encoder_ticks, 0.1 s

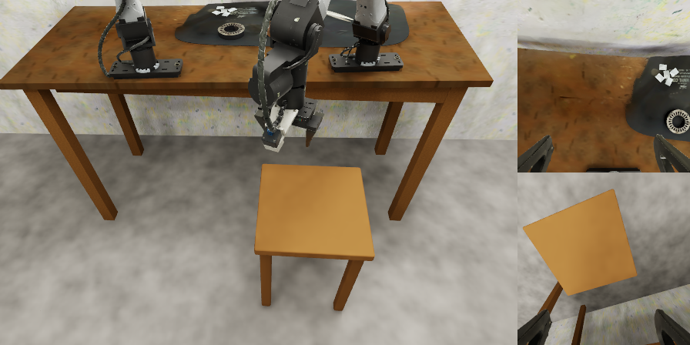R joints 142 120 86 -55 0 -13, -308 -66 19, -1 1 -100, 43 90 0, 93. L joints 13 77 100 -85 7 10, 273 355 312, 46 -2 -89, 2 -100 3, 93. Camera -881 0 539, 67 0 -75, -2 -100 -2
3661,3418,3023,1427,2048,1898,93,2201,2929,3181,1078,2126,2166,93

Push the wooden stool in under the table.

3702,3476,3061,1461,2038,1892,93,2201,2929,3181,1078,2126,2166,93
